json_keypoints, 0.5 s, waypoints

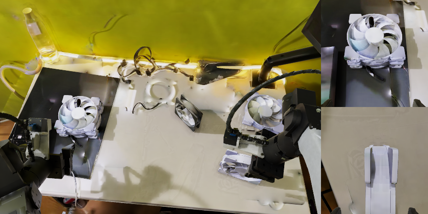R 367 -108 120, -4 25 -97, 100 7 -2, 65. L 201 364 126, 75 27 -61, 33 -94 0, 79. Camera 71 11 754, 48 21 -85, 41 -91 0
{"right": {"points": [371.5, -138.7, 236.3, 324.4, -111.5, 121.2, 409.1, -105.1, 119.4]}, "left": {"points": [111.1, 331.8, 199.5, 217.3, 317.2, 126.2, 184.1, 410.6, 126.5]}}

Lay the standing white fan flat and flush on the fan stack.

{"right": {"points": [371.8, -137.6, 218.9, 329.0, -108.9, 102.5, 413.7, -103.3, 103.7]}, "left": {"points": [111.2, 331.8, 199.5, 217.5, 316.7, 126.2, 184.0, 411.0, 126.5]}}
